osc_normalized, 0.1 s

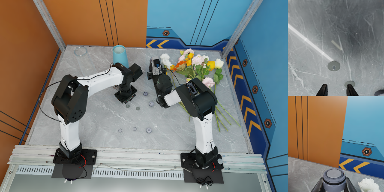R 483 -58 164, 96 25 15, 23 -97 11, 25. L 288 74 56, 0 -3 -100, 71 -70 2, 26. Camera -139 -12 837, 51 0 -86, 3 -100 2

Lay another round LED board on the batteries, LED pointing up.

[0.000, 0.000, 0.000, 0.000, 0.000, 0.000, 1.00, 0.000, 0.000, 0.000, 0.000, 0.000, 0.000, 0.45]
